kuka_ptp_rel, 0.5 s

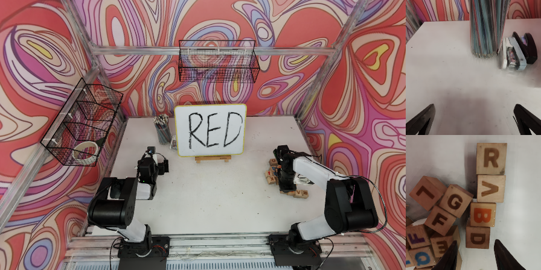R joints 6 87 49 -54 14 103, 233 -322 48, 1 -25 -97, -99 13 -4, 45. L joints -3 91 21 43 -5 1, 380 306 64, 89 7 -46, 5 -100 -5, 94. Camera -133 72 882, 64 -1 -77, -2 -100 0

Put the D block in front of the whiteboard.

R: PTP_REL {A1 0.04, A2 3.39, A3 -0.31, A4 0.81, A5 0.10, A6 0.54}
R: GRIP(45.9)
